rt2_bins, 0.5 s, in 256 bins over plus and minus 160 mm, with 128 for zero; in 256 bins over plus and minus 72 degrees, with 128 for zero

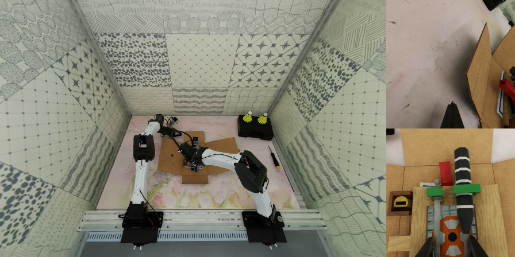R 351 38 55, 61 -1 -79, -1 -100 0, 38. L 536 145 23, 7 -87 -48, -72 -38 59, 0. Camera -94 53 859, 63 0 -77, 0 -100 0

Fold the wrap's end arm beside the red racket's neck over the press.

0 128 128 129 128 128 128 184 128 102 121 128 128 128 255
